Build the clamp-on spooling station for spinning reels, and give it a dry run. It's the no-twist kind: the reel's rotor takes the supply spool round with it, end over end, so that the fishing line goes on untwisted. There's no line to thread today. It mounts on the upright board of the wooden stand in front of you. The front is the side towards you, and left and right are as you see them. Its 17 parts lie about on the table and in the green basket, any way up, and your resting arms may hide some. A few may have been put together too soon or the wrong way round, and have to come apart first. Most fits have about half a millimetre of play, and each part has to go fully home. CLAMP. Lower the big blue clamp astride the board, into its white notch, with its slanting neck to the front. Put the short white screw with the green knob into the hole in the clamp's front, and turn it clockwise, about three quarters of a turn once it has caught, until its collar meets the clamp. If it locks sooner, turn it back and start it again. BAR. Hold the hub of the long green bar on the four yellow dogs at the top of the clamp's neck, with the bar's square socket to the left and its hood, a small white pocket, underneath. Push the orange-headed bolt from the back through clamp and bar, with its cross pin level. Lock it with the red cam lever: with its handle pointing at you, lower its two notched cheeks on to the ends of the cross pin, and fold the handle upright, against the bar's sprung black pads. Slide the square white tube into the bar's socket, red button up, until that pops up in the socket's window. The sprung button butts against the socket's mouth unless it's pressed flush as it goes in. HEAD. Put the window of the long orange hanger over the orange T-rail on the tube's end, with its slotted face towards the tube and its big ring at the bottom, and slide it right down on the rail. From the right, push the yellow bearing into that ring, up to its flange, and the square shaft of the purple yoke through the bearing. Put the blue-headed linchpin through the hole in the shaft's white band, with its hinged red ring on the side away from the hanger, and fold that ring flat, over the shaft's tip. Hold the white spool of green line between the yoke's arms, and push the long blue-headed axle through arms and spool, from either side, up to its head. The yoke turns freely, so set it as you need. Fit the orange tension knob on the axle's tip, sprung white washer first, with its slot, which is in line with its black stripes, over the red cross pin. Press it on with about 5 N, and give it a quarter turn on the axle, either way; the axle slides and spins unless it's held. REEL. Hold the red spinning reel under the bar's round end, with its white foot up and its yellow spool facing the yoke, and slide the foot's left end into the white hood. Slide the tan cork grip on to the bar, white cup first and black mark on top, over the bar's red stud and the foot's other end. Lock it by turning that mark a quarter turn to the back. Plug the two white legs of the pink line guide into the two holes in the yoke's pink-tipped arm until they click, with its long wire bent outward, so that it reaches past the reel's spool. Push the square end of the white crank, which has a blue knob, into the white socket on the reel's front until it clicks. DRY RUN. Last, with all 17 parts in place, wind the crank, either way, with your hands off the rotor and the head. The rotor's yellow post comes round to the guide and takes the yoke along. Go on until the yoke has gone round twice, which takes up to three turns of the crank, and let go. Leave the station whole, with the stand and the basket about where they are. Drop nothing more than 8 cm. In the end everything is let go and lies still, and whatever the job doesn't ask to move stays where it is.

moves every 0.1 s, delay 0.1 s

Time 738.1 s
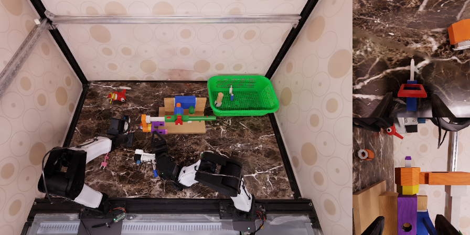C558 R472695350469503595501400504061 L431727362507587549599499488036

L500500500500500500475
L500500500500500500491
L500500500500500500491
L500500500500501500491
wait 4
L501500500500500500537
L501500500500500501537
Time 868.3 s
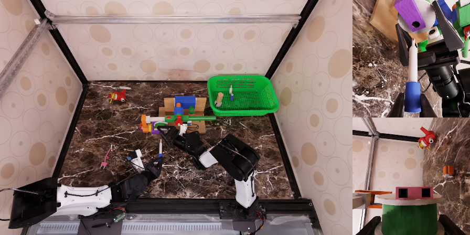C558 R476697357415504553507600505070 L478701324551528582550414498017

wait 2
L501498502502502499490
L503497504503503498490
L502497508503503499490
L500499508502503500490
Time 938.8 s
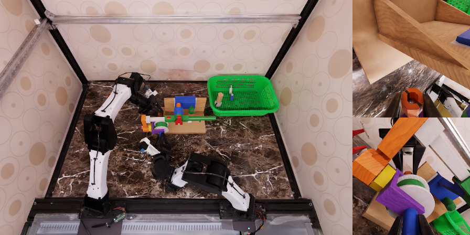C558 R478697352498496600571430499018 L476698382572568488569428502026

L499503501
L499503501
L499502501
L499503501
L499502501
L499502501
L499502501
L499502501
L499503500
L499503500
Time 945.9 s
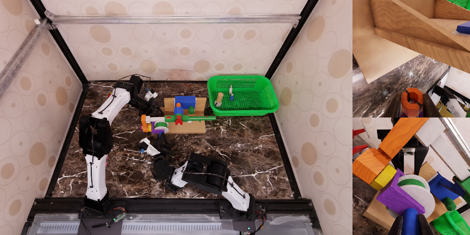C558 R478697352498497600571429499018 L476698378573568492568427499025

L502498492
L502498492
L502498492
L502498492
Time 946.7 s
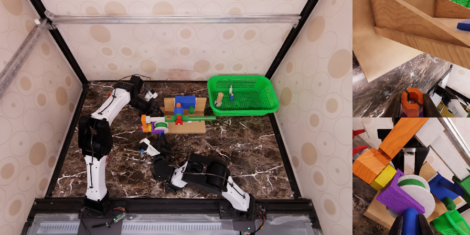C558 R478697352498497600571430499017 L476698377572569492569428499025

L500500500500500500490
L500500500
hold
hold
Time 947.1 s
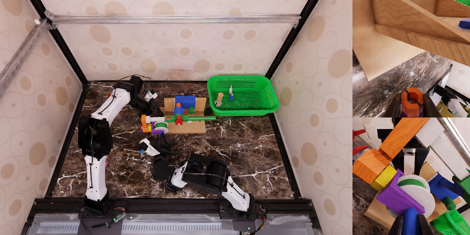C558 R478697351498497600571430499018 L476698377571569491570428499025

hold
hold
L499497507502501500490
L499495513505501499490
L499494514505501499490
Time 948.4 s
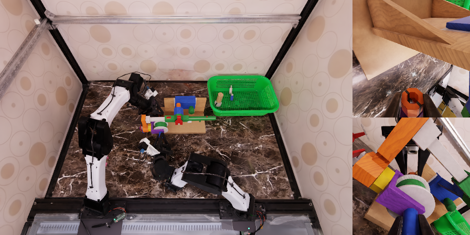C558 R478696352497496600572431499018 L476695378571570492570429496026

R500502499 L501507499496500499490
R500502499 L501507498496500499490
L501507499496500498490
L501507500496500498490
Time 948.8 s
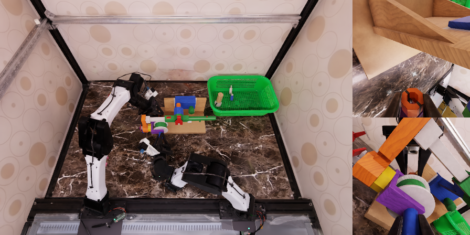C558 R478697352497496600572430499018 L476695378570571492571430496026

L502505500496500498490
L502505501496500498490
L502505501497500498490
L501505501497500498490
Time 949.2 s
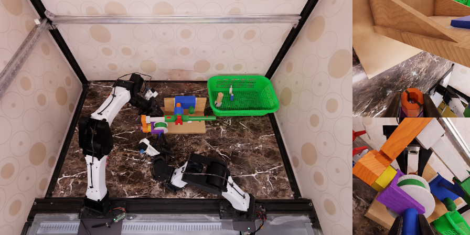C558 R478697351497497600571430500018 L476696377570571491571430497026

L501503501498500498490
R500498500 L501502501
R500498500
R500498500
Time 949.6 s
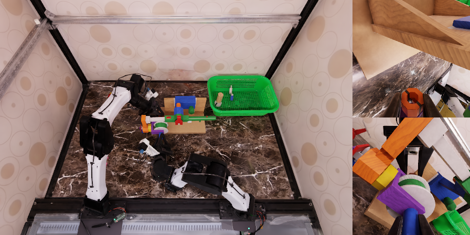C558 R478698351498497600570429499018 L477696377571570490570429498026

R500498500
R500498500
hold
hold
R500498500
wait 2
L499501501
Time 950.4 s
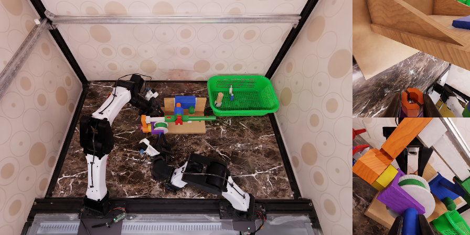C558 R478697351498497600571429499018 L477696377572569489569428499026

L499502501
L499502501
L499502501
L499502501
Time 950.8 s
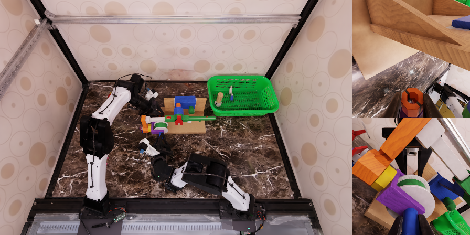C558 R478697351498497600571430499018 L477696377572569489569428499026

L499502501
L499502501
L499500503
L499500503
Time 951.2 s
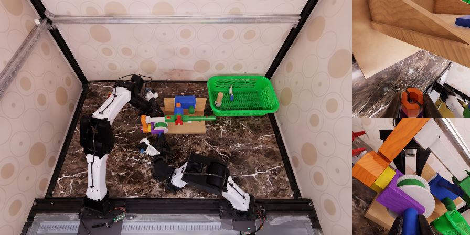C558 R478697352497496600572430499018 L477697377572569488569428500026

L498501503502499499490
L498502502
L498500501
L498497500
L497496500
L497496500
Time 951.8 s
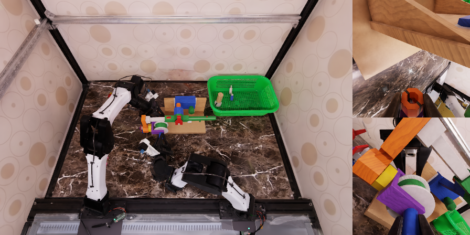C558 R478698351497497600571429499018 L477697377572568488568427500026

L497496500
L497496500
L497496500
L497496500
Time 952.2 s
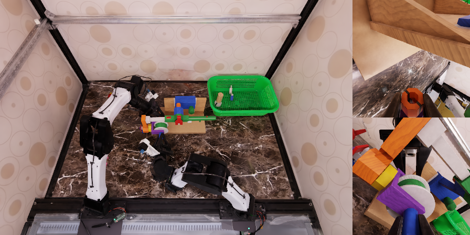C558 R478698351497497600571429499018 L477697377573567488568427500026

L497496500
L498496501
L499496501
L499497501
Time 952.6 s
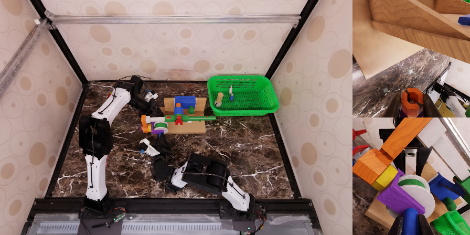C558 R478697351497497600571429500018 L476697376572568489569427499025

L500497502
L500497502
L501498501
L501498502
L501498501
L501498502
L500498502
L500498501
L501498501
L501498501
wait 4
L501500499
L502500496499500499490
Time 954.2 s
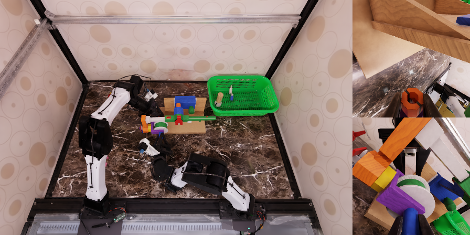C558 R478697352497496600571430499018 L476697376572569489569428499025

L503501494
L503501492499500500490
L503502490
L504503491499501501490
L503503492
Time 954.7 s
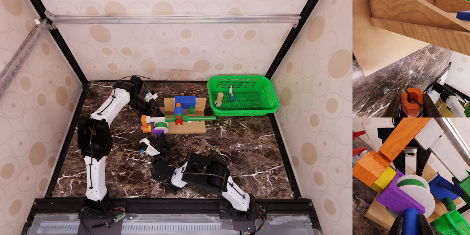C558 R478697352498496600572430499018 L476696375572569489569428500026

L503504492
L502503491
L502503491
L502504490498501501490
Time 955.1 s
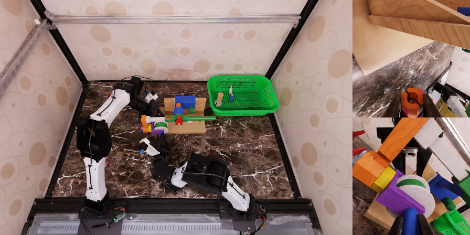C558 R478697352498496600572430499018 L477696374572569490569428498026

L502504488497501501490
L502504486495501501490
L501504484493501501490
L502505482492501501490
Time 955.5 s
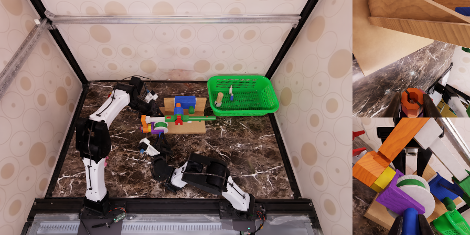C558 R478697352498496600572430499018 L477696374571570491570428497026

L502505480491502501490
L502505479490502501490
L503505478490502501490
L501504481491501500490
L500504484492501500490
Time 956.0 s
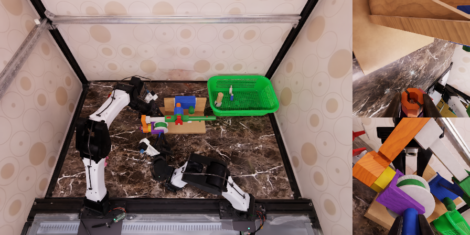C558 R478697351498496600572430499018 L477696374571570491570428498025

L500504484492501500490
L500504484492501500490
L500504484492501500490
L500504484492501500490
L500504484492501500490
L501503486493501500490
L501502488494501500490
L500500500500500500490
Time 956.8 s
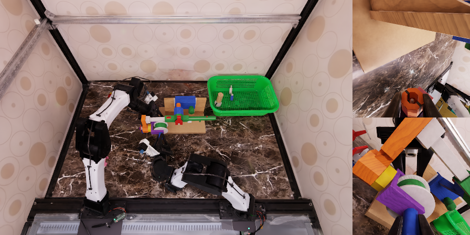C558 R478697351497496600571430499018 L476697373571570489570428499025

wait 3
R501500502500500512490
R501500502499500523490
R501500502499499533490
R501499502499499538490
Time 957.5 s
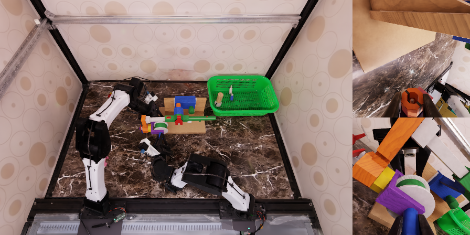C558 R478697351497497600578437500018 L476697373571570489570428499025

R501499502499499541490
R501499502499499542490
R501499503499499543490
R501499503499499544490
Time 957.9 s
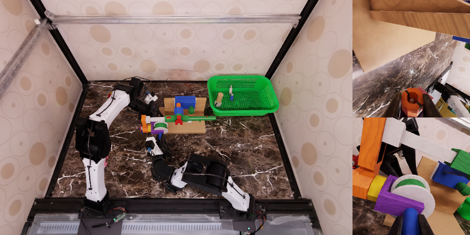C558 R478697351497497600595468502018 L476697373571570489570428499025

R501499503499499544490
R501499503499499544490
R501499503499499544490
R501499504499499544490
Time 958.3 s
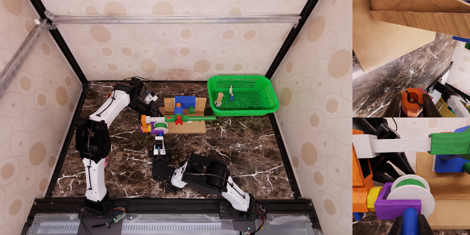C558 R478697351497497600600507503018 L476697373571570489570428499025

R501499504499499544490
R501499504499499544490
R501499504499499543490
R501499505499499543490
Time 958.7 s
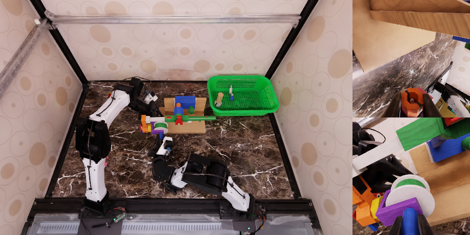C558 R478697351497497600589546504018 L476697373571570489570428499025

R501499505499499532490
R501499505499500521490
R501499505500500511490
R501499505500501506490
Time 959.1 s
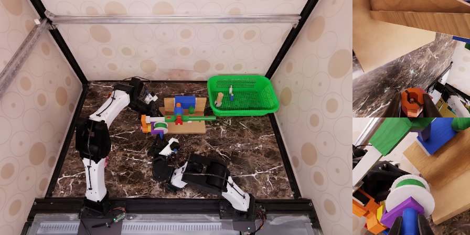C558 R478698351497497600572569505018 L476697373571570489570428499026

R500500500500500500490
hold
hold
hold
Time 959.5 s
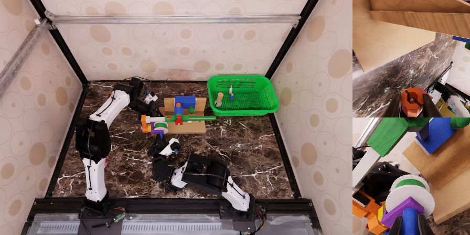C558 R478698351497497600571571505018 L476697373571570489570428499026

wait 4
R499501497 L499500509504499500490
R498502495 L498499518509498500490
R498502494500499500522 L498499517509499500524
R498502494500499500522 L497499516508499500524
R500501493500500501516 L496499512506499501521
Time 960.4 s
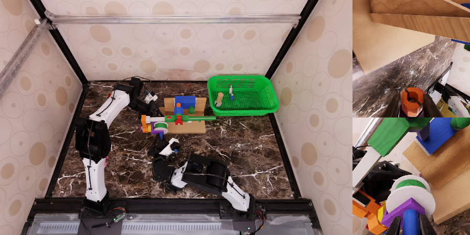C558 R477697351497497600571570505030 L476697373571570490570428499037

R502501493 L495498512506500501500
R503503485499502500500 L490493520508500500500
R504505479 L487489527511499499500
R505505480 L488490529512499499500
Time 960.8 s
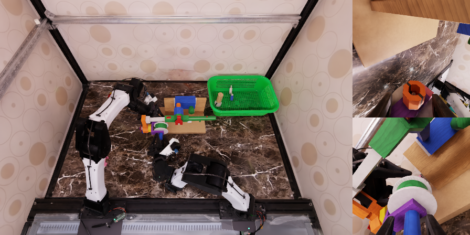C558 R478697351497496600570571505038 L475696371570570487570429501048

R503504478 L487494531511498499500
R503503479499501499500 L489496530511499500500
R503502481 L491497531511499500500
R503502484 L493502525508499500500
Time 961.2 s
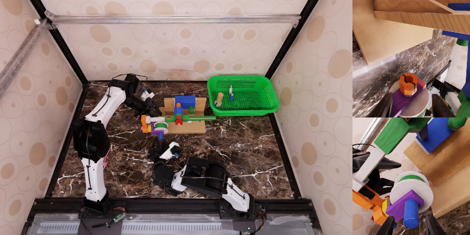C558 R478698346496496600571571506038 L473691373571570490570428499048

R503500488 L494507520504500500500
R502500490 L496509516502500500500
R502499491 L496508515502500500500
R501499491 L496507514502500500500
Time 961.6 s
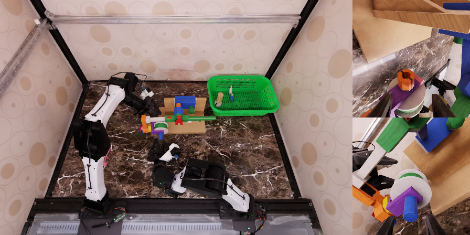C558 R478698345496496600571570505038 L472689373571569487570429500048

R501499491500501501500 L497507516503500500500
R501499491 L497508520505499500500
R501499491 L497510521506499500500
R500501491 L497511523507499500500
